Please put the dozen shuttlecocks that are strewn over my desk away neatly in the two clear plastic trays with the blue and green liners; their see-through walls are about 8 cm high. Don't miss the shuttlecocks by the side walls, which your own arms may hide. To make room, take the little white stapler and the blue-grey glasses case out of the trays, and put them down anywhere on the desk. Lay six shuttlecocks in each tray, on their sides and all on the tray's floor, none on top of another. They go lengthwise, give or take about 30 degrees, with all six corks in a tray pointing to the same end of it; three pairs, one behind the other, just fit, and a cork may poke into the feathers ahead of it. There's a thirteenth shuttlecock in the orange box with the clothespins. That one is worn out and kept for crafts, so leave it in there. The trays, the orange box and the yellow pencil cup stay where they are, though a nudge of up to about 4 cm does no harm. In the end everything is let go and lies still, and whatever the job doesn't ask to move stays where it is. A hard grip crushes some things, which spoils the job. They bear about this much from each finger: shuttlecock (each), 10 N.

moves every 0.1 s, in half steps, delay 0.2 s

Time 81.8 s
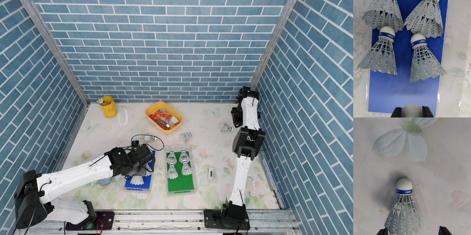C550 R588696400507599511497511401048 L456692329501593536600498503018

R501490490496504493500 L499488504
R498490491497502495500 L499492502
R500490494
R501490496
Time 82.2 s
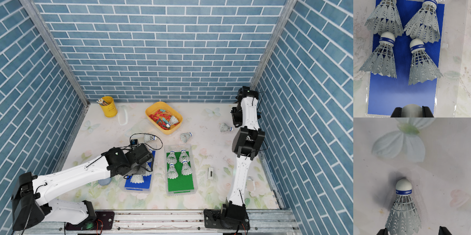C550 R588696399509599510494510401048 L456689330503592540600496503018

R501490498
R501490498
R500490500
R500490500
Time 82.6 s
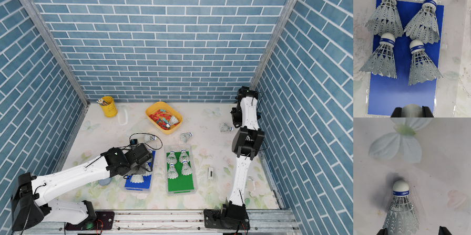C550 R588696399510599509494509401048 L456689330503592540600495503018

R498490499
R500490500
R500490500
R498492499
R500494500
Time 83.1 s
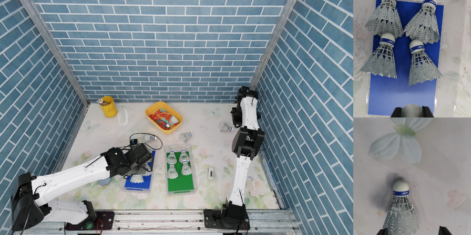C550 R588696399510599509494509401048 L456689330503592540600496503018

hold
hold
R499504502
R499504502
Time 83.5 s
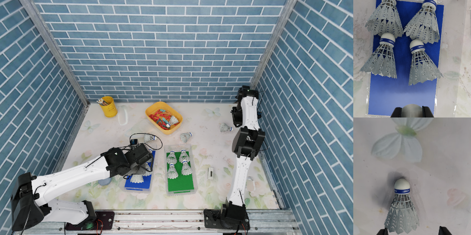C550 R588694398511599510494511401048 L456689330503592540600496503018

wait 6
R500504500
R498506499
R498506499
R498506499
R503524505 L507516498
R507542512 L514532496500504500500
R512576522496502501500 L520562496500508500500
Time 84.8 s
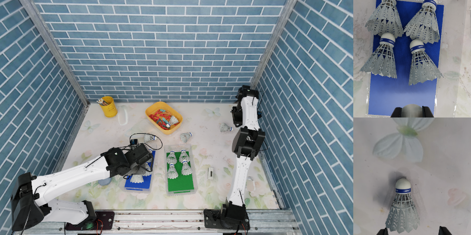C550 R589694399511599510494511401048 L456689330503592540600496503018

R516606532 L528584496500512500500
R513622533496502501495 L530588503501510498500
R512618531498502501495 L533576508501506496500
R510588528500502500495 L534552512504504493500
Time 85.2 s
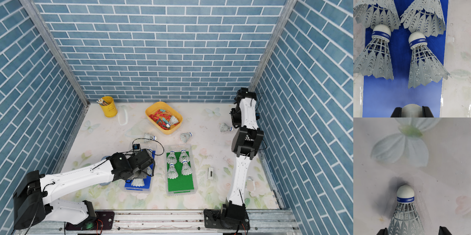C550 R589703401510599509493509401047 L457700328502592539600498500018

R509564526504502499495 L530536511505502491500
R507542519502502499495 L522520509504502493500
R505530510502502499495 L517510505
R505524506500502500495 L513506504
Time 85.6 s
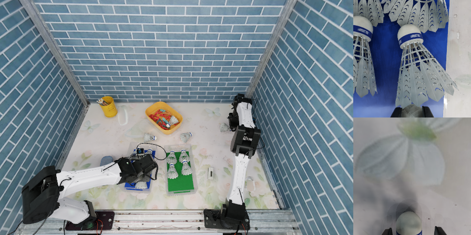C550 R590714404510599507493508401039 L459709329503592539600497498018

R505522504500500500495 L508506500
R504520501498500499495 L504506499
R504520501498502499495 L503506497
R502520499498502501495 L503506497
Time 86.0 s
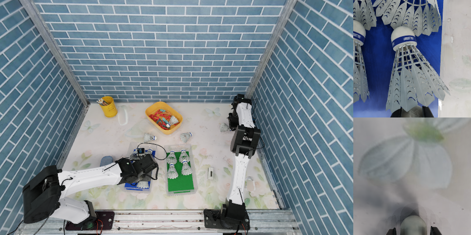C550 R590715405510599509493510401032 L461709330506591540600495498018

R502518499498502501495 L501504498
R501510498498500499495 L496502501500500500520
R499504498500500500495 L493500502500500500520
R501500498500500500495 L493486502500500500511
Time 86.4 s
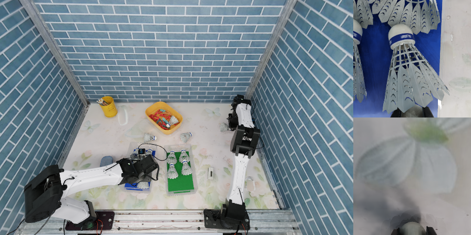C550 R590717405510599508493509401024 L461710330505592540600495497023

R502496499500500500495 L495470503
R501490502 L496440501
R499490502 L499410504501502498500
R499474502 L501372511500520500511
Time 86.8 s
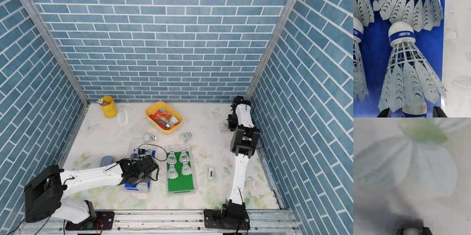C550 R590719405510599507493508401019 L460710329504592539600497497038

R498458499 L497356511496538507511
R498416499507500498500 L492390556493566517505
R496390493511500497500 L490432597489588522500
R495352488521492494500 L493478629490608526500
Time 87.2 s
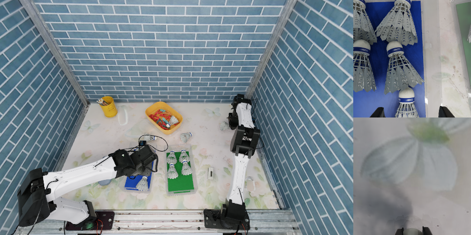C550 R590715406510599510493510401019 L464692333510591539599495486048

R495306490532484491500 L509502636490622526500
R471292471528466492500 L524498630495630515500
R445310448517450493500 L530488628502630507500
R419374421492444498500 L527484619506618502500
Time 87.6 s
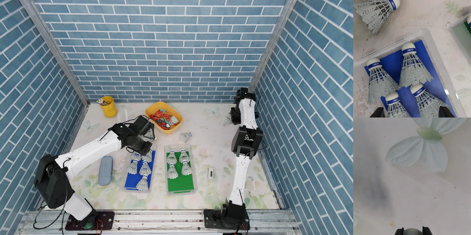C550 R590702405512598515495516401018 L461688353512595530588504453048

R396432408474442503500 L524484609506608500500
R391468405477444501500 L520506587504596499500
R397478404487448500500 L515524569503588497500
R392472393503442497500 L506544529499568498500
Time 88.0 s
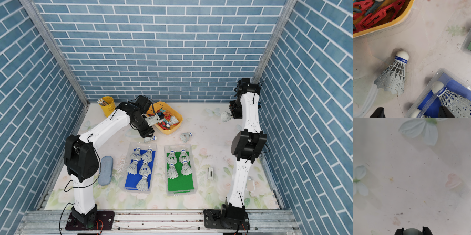C550 R579679396509598519521517404018 L466687380524595521545509411048

R386456407525436495500 L505548506497552495500
R371464409531426495500 L503528490497532495500
R361478412533420493500 L506510493498518493500
R360490410533418493500 L506500502500510492500
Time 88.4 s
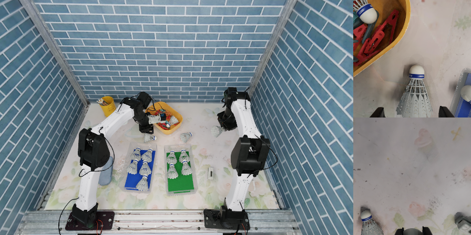C550 R561679374505599512548508413018 L467695386528595513515509401048

R362498409532420491500 L506498502498504491500
R365496407533424489500 L504500501498502493500
R367496406531428486500 L502500501498500493500
R370496405531434486500
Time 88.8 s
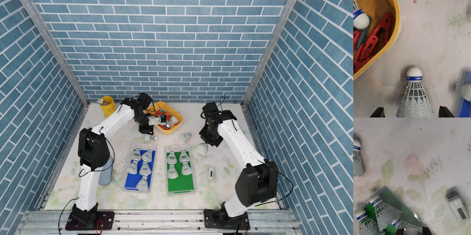C550 R537680354499597523581514443018 L468695386530595512509510401048

R372496403529442488500
R381506408527452487500
R390514415526462489500
R433536451521478492500
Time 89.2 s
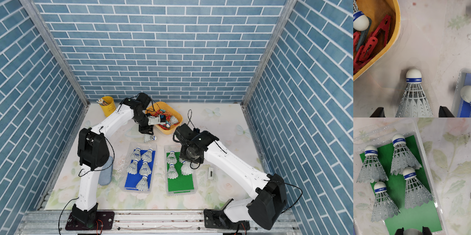C550 R514681334494595531598511484018 L468695386532594511509509401048

R470554487518490495500
R496544513513502498500
R497518518512504502500
R490496520513502506500
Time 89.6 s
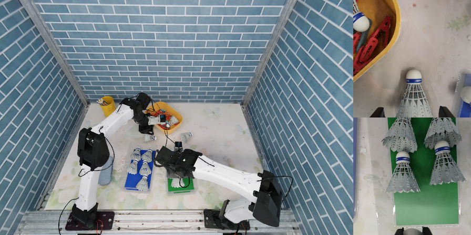C550 R502686323492593536600507503018 L468695386532594511509508401048

R493494517511502505500
R498496512507502504500
R502498509506502502500
R502498507
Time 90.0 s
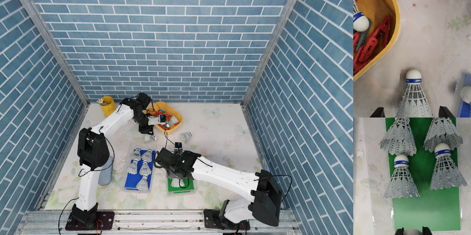C550 R502689324493592538600507503018 L468696386532594511509508401048

R501496504
R501496502
hold
hold
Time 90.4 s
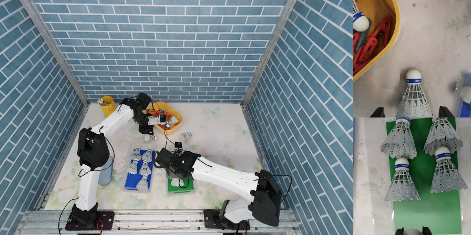C550 R502689325493591540600507502018 L468696386532594511509508401048

hold
hold
hold
hold
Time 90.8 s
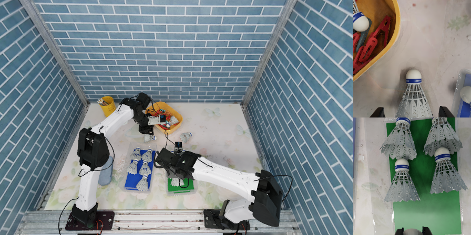C550 R502689325493591540600507502018 L468696386532594511509508401048

hold
R496516499 L506516502
R492534498 L512534502
R488564498501498502500 L517566507
R480584502 L521590513
R474588505 L522596517502498501495
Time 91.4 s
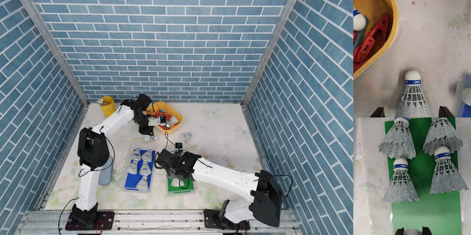C550 R503691325493591540600507502018 L468697385532594510509508401048

R465578506503498505500 L521598519502498501495
R464558508502498507500 L517578520504498499495
R471544508504500507500 L511558518504498499495
R477526508502500507500 L510532516504498499495
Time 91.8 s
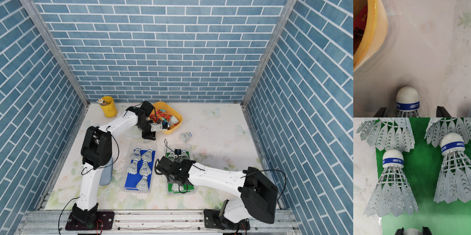C550 R502705324494592539600505503018 L470712386532594509509506401043

R482516503 L509520513504498501495
R487510502 L505514506502498501495
R492510500 L503516503499498502495
R494512498 L502516501499498504495
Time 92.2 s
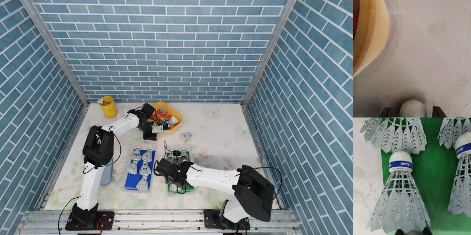C550 R500708325491591541600509504018 L471716388533594511510509401036

R494512498 L502514499499500504495
R497510497 L502514499499500502495
R497504497 L502508501499500502495
R498500499500500500520 L499504502500500500495
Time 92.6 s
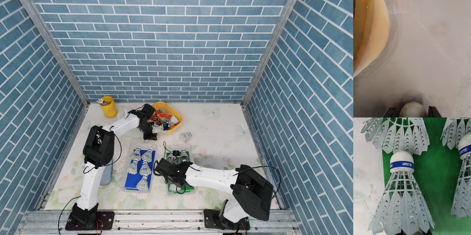C550 R499709325491591541600508503018 L471717388532594511510509401029

R502500501500500500520 L499502502500500500495
R502486501500500500511 L499500502500500500495
R502472501 L499498502500500500495
R502442501
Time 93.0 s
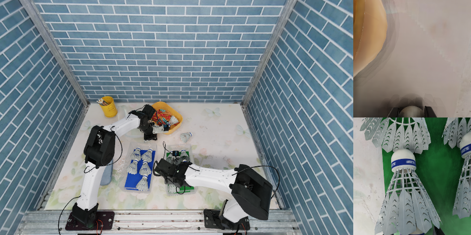C550 R499710325491591541600508503038 L471718388532594511510509401022

R499412502
R505378510496510505510 L498484501
R517360513490520505510 L495472503
R544396555480534504506 L494444500
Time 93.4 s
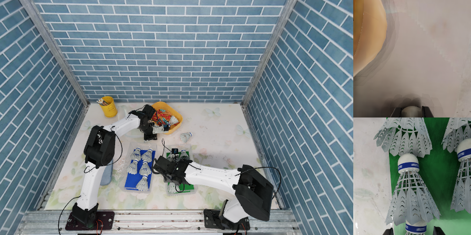C550 R498703326491591541600509503040 L471718388532594511510508401018

R574442593472544504500 L492420498
R592490617466550500500 L487388494500496500500
R583512621463548499500 L484360491500494500500
R566506620466544502500 L480324484501474504500
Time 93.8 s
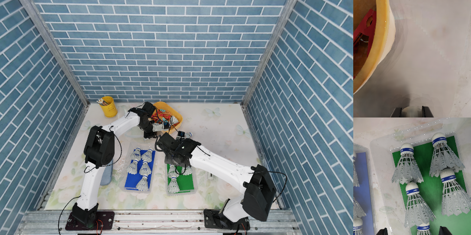C550 R502685340493592539597516481048 L472713388532594511510508401018

R559496624469544505500 L478294477502454507500
R559492618471544506500 L467324444502442507500
R560496608472544504500 L457366412502438507500
R557500588472540502500 L450432383498436508500
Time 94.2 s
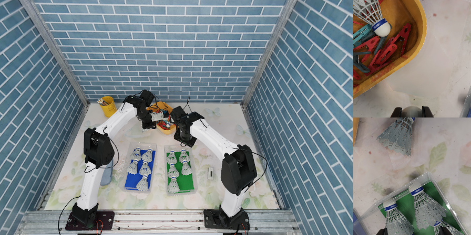C550 R513687365501597526587512452048 L471689391530594519522513403018

R554502570473534500500 L450464387503434505500
R546516549475530499500 L453480398515426498500
R542532535475528499500 L455478407525420495500
R531550507475524499500 L455470405534414489500
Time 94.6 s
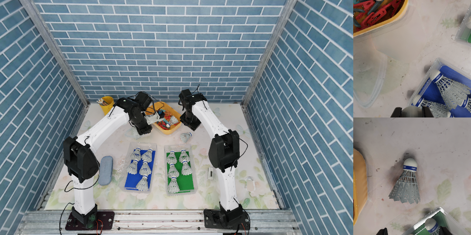C550 R521687386504598519574509434048 L464680372517596522548512413018

R521558492480520498500 L456464403540410485500
R515540479484512499500 L449472393544406480500
R509520484489508501500 L442480387545404476500
R506504493495504503500 L441508399543408475500
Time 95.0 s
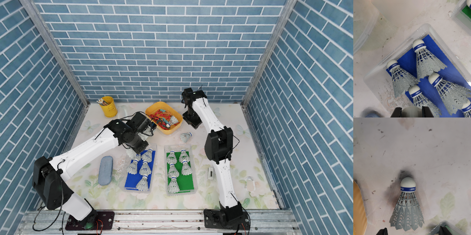C550 R524694390507599510567503425048 L457681351507593536575519437018

R506504495 L444530414541412475500
R506502495 L456544458534428479500
R506504495 L469544491529444481500
R506502493 L483516516526462483500
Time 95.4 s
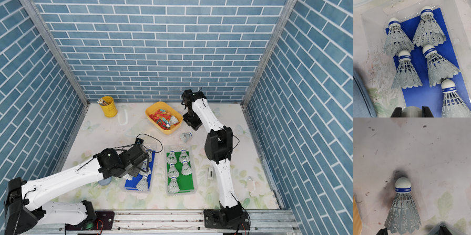C550 R524695390508599508565501424048 L451686331497586550593520470018

R506502495 L490496520520476487500
R504502495 L493484517517486491500
R502502494 L490486512514492496500
R501502496 L489488509511494499500
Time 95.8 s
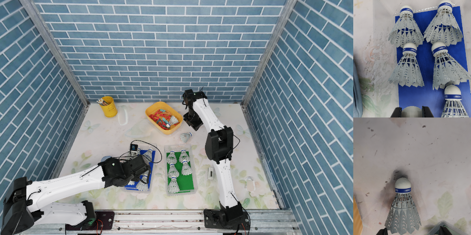C550 R525695390507599508565502424048 L449691330493583555598516488018

L488490507508496500500
L488490505508498500500
L491492503
L495496503
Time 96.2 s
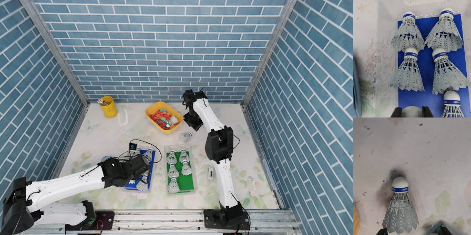C550 R525695389507600506565500424048 L448690331493581558599515491018

hold
hold
hold
hold
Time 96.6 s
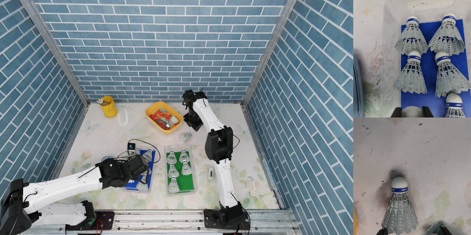C550 R525696389507600506565500424048 L448689331493580560599515493018

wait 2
R500518506 L498518499
R500534513 L494536498
R499570523 L492564500498504499500
R499600531 L493580502
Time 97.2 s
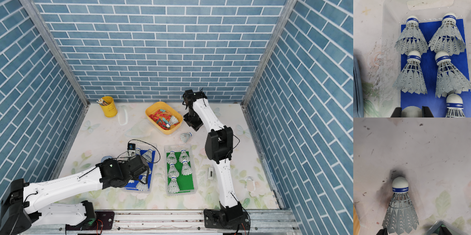C550 R525696389507600507565501424048 L447690331492580560599515492018

R497608530501500498495 L502576507502506494500
R495600530504500501495 L511566514503504490500
R493572525506498502495 L518548516503502490500
R493550523508498502495 L519538514503502490500
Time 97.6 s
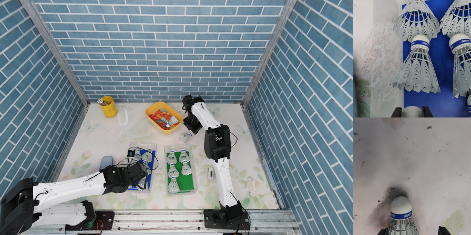C550 R525709391508600503564498423045 L443704330490580559598519491018

R494528519508498502495 L518520510500502492500
R497518511504498501495 L515508507500502492500
R498514506502498501495 L513502506500502494500
R499512502502498501495 L508504502
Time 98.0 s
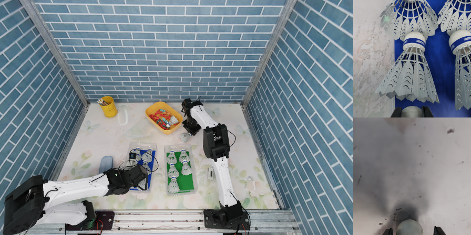C550 R525716394507600506564500423038 L444709331492579561598517490018

R499510502502498501495 L504504499
R500508500500498500495 L502506499
R499502502500498500495 L502504499
R499500502502498501495 L502504499
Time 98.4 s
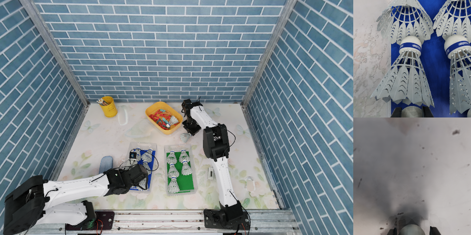C550 R525718394507600506564500423030 L445709332494579561598515490018

R499500502502498501495 L505504497496500501520
R500500500500500500495 L505504497498500501520
R500498500500500500495 L505486497498500499511
R500496500500500500495 L506466500
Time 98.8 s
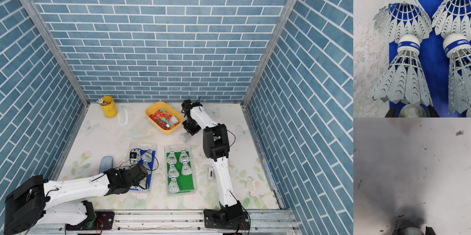C550 R525718395507600507564501423023 L446710332494580560598515489032

L506436500
L506410502
R500482500 L496388501490500497513
R499468498 L482380499475500499513
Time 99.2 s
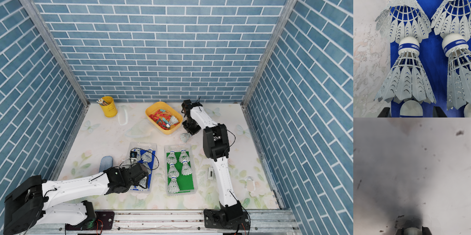C550 R525718394507600506564500424018 L446706332495580560598515489038

R499440498 L428412512453500503506
R499418496 L380450518436504504500
R500396492500498500500 L345490516424510504500
R500388485499498498500 L355504509419522499500
